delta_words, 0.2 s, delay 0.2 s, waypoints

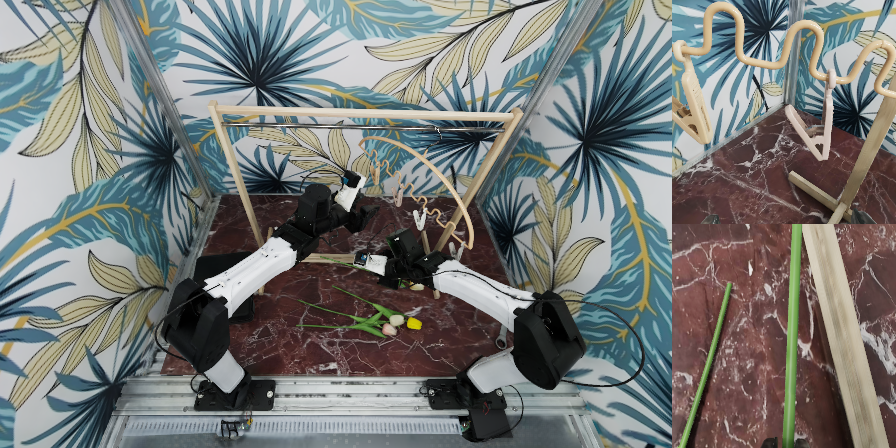R 128 756 417, -46 81 37, 23 -30 93, 8. L 95 545 505, 79 17 58, 60 -9 -79, 59. Camera 879, 2 78 62, 100 -2 0

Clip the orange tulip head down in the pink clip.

R left 7 up 24 away 32 tipaway 5 cw 19 tipleft 11 close 5 L left 1 up 1 away 1 tipaway 0 open 1
